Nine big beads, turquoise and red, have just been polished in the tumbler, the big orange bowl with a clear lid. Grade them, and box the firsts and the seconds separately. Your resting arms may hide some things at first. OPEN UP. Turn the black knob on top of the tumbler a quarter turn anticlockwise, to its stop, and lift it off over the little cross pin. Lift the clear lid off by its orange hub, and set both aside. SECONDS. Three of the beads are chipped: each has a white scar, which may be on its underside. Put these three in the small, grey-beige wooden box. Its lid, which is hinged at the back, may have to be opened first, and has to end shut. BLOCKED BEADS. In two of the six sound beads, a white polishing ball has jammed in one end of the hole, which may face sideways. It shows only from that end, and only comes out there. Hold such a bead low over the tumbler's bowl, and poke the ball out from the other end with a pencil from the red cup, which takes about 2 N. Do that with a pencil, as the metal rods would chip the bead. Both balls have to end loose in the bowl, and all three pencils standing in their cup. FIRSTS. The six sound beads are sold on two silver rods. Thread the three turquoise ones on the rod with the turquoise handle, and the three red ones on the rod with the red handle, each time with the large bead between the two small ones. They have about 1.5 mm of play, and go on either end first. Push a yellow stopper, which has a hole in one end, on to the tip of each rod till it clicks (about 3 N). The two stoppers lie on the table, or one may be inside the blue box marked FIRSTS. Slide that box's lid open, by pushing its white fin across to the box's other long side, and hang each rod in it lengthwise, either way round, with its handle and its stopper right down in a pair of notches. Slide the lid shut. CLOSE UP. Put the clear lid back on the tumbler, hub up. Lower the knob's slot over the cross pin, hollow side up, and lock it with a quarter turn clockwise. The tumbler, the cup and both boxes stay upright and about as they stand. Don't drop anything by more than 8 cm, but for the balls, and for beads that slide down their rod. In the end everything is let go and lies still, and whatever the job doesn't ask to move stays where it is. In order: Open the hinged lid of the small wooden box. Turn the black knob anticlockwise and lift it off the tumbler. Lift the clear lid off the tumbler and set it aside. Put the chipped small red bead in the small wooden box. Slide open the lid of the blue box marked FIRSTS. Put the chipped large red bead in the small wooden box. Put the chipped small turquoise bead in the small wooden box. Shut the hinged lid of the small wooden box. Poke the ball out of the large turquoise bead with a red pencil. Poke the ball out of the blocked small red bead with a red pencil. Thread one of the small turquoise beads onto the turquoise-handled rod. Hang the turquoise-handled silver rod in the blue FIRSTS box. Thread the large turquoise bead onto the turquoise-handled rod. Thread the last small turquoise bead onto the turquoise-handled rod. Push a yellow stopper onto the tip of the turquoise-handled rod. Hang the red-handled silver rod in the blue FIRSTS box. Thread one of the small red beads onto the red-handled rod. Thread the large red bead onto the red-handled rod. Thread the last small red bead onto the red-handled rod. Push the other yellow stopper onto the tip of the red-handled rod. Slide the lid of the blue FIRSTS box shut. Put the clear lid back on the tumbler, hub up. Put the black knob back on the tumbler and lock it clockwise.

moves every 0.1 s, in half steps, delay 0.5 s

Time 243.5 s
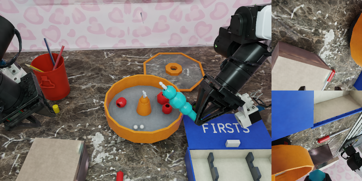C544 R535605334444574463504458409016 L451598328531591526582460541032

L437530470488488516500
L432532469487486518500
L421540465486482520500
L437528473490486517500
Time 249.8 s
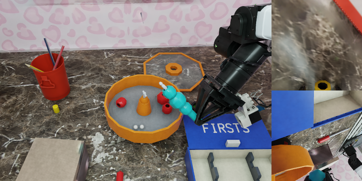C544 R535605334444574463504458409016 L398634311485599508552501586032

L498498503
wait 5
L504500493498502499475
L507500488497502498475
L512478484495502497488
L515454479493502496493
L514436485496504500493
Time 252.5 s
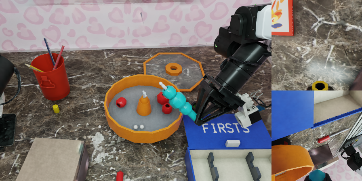C544 R535605334444574463504458409016 L426610321475593526596521518015

L567454537504574549490
L568452538506574550490
L570454539508574549490
L573452541510574550490
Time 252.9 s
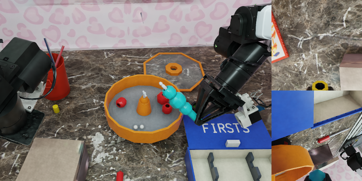C544 R535605334444574463504458409016 L439603326473589538591536478015

L579452544513574549490
L584450547515574550490
L586450548516574549490
L587450549517574550490
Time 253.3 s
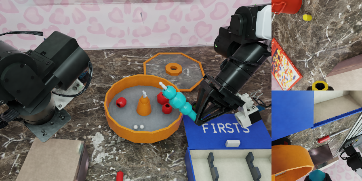C544 R535605334444574463504458409016 L452597331474583549566552446015

L590450548519572551490
L594450548524572551490
L599448549525572552490
L602448548528570551490
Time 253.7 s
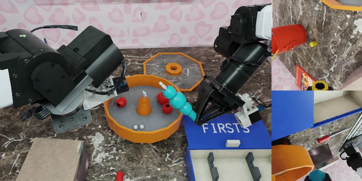C544 R535605334444574463504458409016 L466592337479577561528564429015

L603448549528568551490
L601450545528564547490
L599454542528560544490
L577462531525546533490
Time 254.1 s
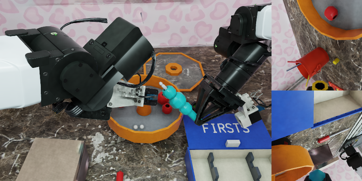C544 R535605334444574463504458409016 L480587343488569571484570430015

L561470522519532523490
L547482502514518513490
L543488490510510503490
L529490489507504500490
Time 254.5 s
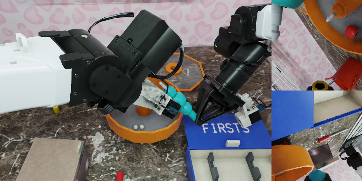C544 R535605334444574463504458409016 L496583349499560580446567449015

L516488496506500497490
L507486504506498497490
L503486506506496497490
L503488506506496497490
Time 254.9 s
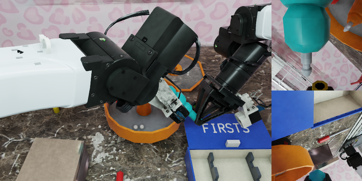C544 R535605334444574463504458409016 L504581351505556583430561463015

L503488506506496497490
L502490504505498496490
L503492502
L503494502
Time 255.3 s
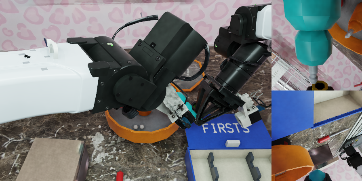C544 R535605334444574463504458409016 L507581349507556583429561465015

L503496499
hold
hold
hold
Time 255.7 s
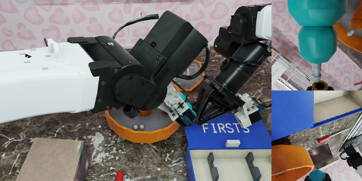C544 R535605334444574463504458409016 L507580350506554584429562466015

hold
hold
L503502495
L506504490
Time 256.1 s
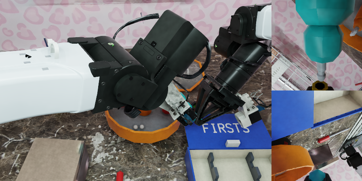C544 R535605334444574463504458409016 L507580350507553584430563466015

L510506487
L507508488
L506510490
L504512489
L504512489
L502514492
L499514497499498506490
L496514500499498506490
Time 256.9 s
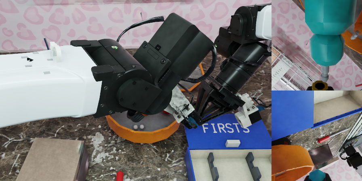C544 R535605334444574463504458409016 L509579348508553585431564467015

L496512500499498506490
L496510500497500505490
L497510498497500505490
L497510498
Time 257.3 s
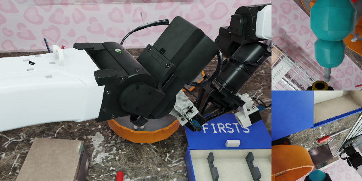C544 R535605334444574463504458409016 L510579346509552585431565467015

L498508499
L498504499
hold
hold
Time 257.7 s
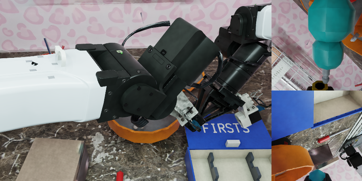C544 R535605334444574463504458409016 L510580346508552585431564467015

hold
hold
L503498499
L504500498
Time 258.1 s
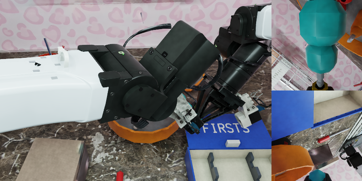C544 R535605334444574463504458409016 L510581346507553584430562466015

L505500496
L506504494
L507504492
L507506492
L507506495
L506506497
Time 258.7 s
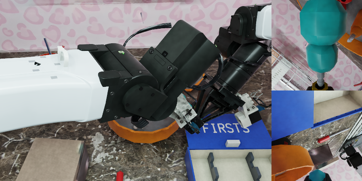C544 R535605334444574463504458409016 L510581346507553584430562466015

L505506499
L504504498
hold
hold
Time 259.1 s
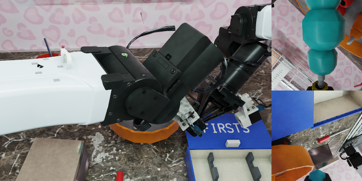C544 R535605334444574463504458409016 L511581345507553584429562466015

hold
L505502499
L508506498
L513508498
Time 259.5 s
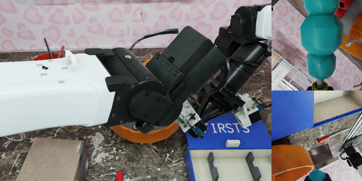C544 R535605334444574463505458409016 L512582345507554584429562466015

L515510497
L515510497
L516514496
L520516493
R496498500 L523518493
R496498500 L526520492
R497498501 L526518492
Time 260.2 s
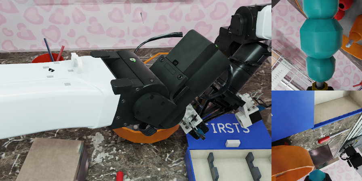C544 R535605335444574463504458409016 L512583345505553585429562466015

R496498500 L525516494499504495490
R496498500 L528520491496504495490
R496498500 L532524489496506495490
R496498500 L535528488493508496490
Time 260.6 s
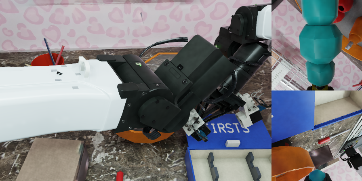C544 R536605335445575463504458409016 L513584344504552585429562466015

R496498500 L531528486493510496490
R496498500 L531526486491512495490
R496498500 L531526486491512495490
R496496500 L531526486491512495490
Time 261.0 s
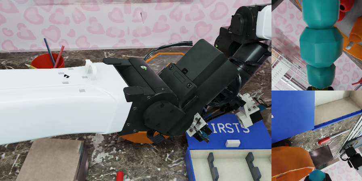C544 R536605335445575463504458409016 L513584344502550586430562465015

R496498500 L531526486491512495490
R496498500 L531526486491512495490
R496498500 L531526486491512495490
R496496500 L531526486491512495490
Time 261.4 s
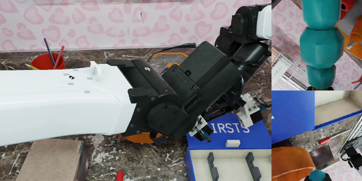C544 R536605335445575463503458409016 L514584345500549587430562465015

R496498500 L522520490490512497490
R496498500 L513514494490512497490
R496498500 L506506497490512497490
R496498500 L498500499490512497490
R496498500 L501500498491512495490
R498496499 L501500498491510495490
R504500498499498497490 L499504495491508495514
R511506497500498493490 L497508494492506498513
R530504508507496476490 L494498475492506498510
R560510521516496454490 L483484458495500501500
R581510529526494439490 L484470444
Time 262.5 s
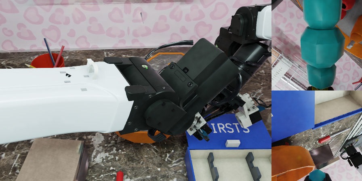C544 R535605335443574463504458409016 L513584345502550587429562465015

R597514529533496431490 L482458436498502499500
R615518514536498426490 L480456458
R630518504541498422490 L476454486503498495500
R643524477541498422490 L476462502505494496500
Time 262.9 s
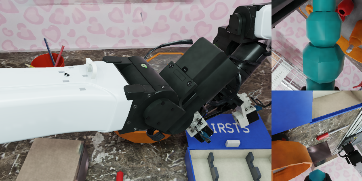C544 R534603335443574463506459409016 L515585344504553585429562465027

R651534461542500420490 L476470505504494498500
R655540445539500426490 L476470505504494498500
R654538439538500427490 L477470507504494498500
R646538437537502433490 L477470507505494499500
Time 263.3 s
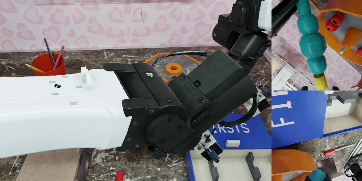C544 R541604337462588471504470405016 L517583334508555583428561467027

R641538434534502439490 L481472505505496499500
R622532446529504447490 L484478504504496498500
R603526458524504456490 L490488506
R579516488518506462490 L495500504
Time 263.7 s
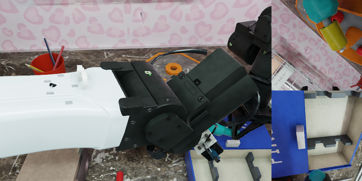C544 R556607324486597483502483401016 L516582334508555583428561466027

R564510505515506467490 L500506500
R554506518513508470490 L503506499
R553506517512508472490 L503506499
R551506516512508472490 L503506499
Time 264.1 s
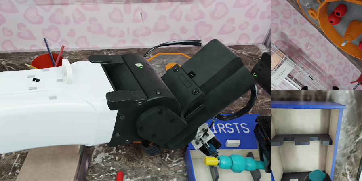C544 R569612309502600493503493400016 L514579334508553584430563467027

R549506515509508473490 L503506499
R546502513511506474490 L503506499
R539498513509504477490 L503506499
R532498509507504481490 L503506499
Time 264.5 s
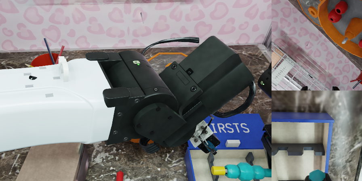C544 R572613307505600496504495400016 L514578335507553584430563466027

R525496508505504484490 L503506499
R518498506504502489490 L500506500
R512498503502500492490 L500504500
R504500500 L500504500
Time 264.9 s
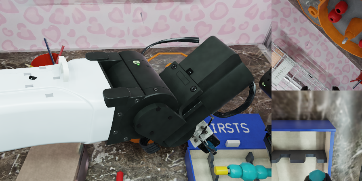C544 R575614308510599497502497400016 L514578335507553584430563466027

R501500498 L503504499
L503504499
L500504500
L500504500
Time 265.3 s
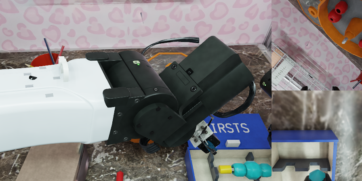C544 R578614309516599500500500400016 L514578335507553584430563466027

L500504500
L500504500
L500504500
L500504500
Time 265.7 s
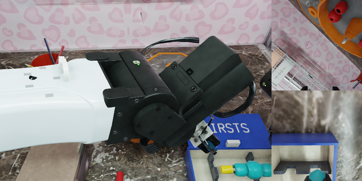C544 R578614309518598500500500400016 L514578335507553584430563466027

L500504500
L500504500
L501504498
hold
R494518506
R490538513502498504490
R490552513
R490554513501498503490
R491542516
R491534516
R492528514
R491526511
R492522509
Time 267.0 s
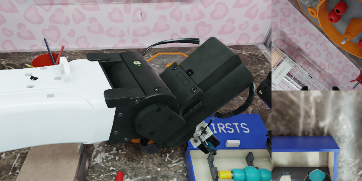C544 R579620308518598499500499400016 L514578335507553584430562466027

R492520509
R493520508
R493522505
R494518503
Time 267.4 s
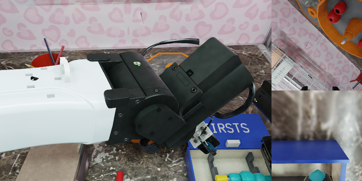C544 R578625309518598499500499400016 L514579335507553584430562466027

R494512503
R494508503
R494506503
R495506501
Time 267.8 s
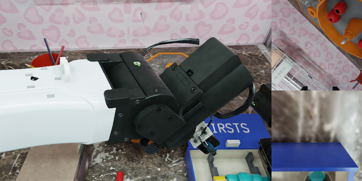C544 R578628310518598500500500400016 L514579335507553584430562466027

R495504501
R495504501
R496502502
hold
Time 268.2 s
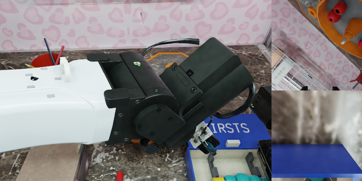C544 R578629310518598501500501400016 L514579335507553584430562466027

hold
hold
R500500500500500500514 L487510506494482487509
R500500500500500500510 L471518513487464474509
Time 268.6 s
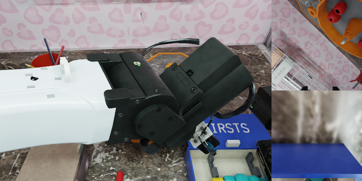C544 R578629310517599500501500400016 L514579335507553584430562466027

R500500500500500500507 L463524520481446461506
L456516528479436453500
R503498495497500498500 L458508529478432447500
R504498489495500497500 L457510526478432447500
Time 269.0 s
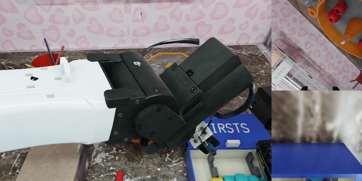C544 R578629310517599500501500400016 L514579335507553584430563466029

R506474482493500496500 L461514523475432448500
R508448479490500497500 L460518521474432450500
R505426487495498497500 L463518520474432450500
R503416495 L462518517474432450500
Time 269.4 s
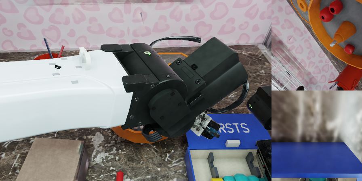C544 R577630310517599500501500400025 L509583339496560580452569446036

R499430495498486499509 L464516518474432450500
R492446493496476500509 L465516516474432450500
R479464492494454499505 L468516519474432450500
R469474498491438499500 L469516517474434450500
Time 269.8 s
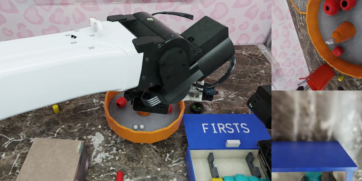C544 R577626309517598498501498400025 L504585345487570570493570429036

R459478499491424499500 L471516518472434449500
R455480501488418500500 L471516518472434449500
R453482500488414500500 L474514520472434449500
R452482502488414500500 L477514519472436449500
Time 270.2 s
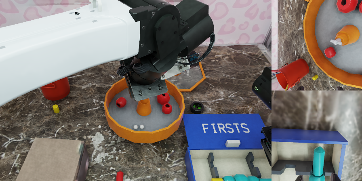C544 R576617310517599500508498400033 L499588351484581557535558427036

R452484502490414501500 L479514520474436450500
R451484504491412499500 L479512520474438450500
R451484504491412499500 L479508520479446457500
R450484506491412499500 L480506518482456464500
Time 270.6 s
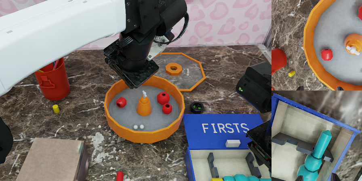C544 R569615310516599502544494410033 L493591357489590542571537441036

R450484506491412499500 L489500507489474480500
R449486507491410499500 L497496501494490490500
R448486506491410499500 L504494498
R448486506491410499500 L505492496
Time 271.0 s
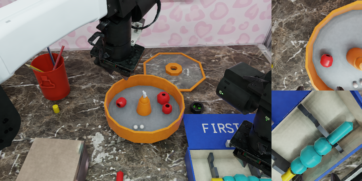C544 R561614310515599503578490438033 L488594362499595530593512466036

R445488507493410500500 L503492495
R445488507493410500500 L502492497
R445490507495410501500 L502492497
R443490511495410501500 L502492497
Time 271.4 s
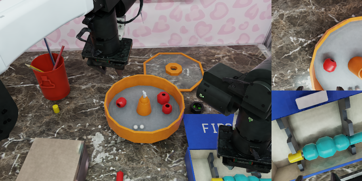C544 R553613310514599504597487478033 L485595365504597526598501482036

R441490510496418502500 L502494497
R440490511496426502500 L500498496
R455490509498450503500 L500502496
R473490507501472503500 L499504497
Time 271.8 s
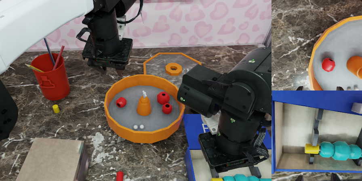C544 R545612310513599505596486523033 L485595365505597526598500482036

R487492506502486504500
R490492506502494504500
R490492508502496504500
R490492508
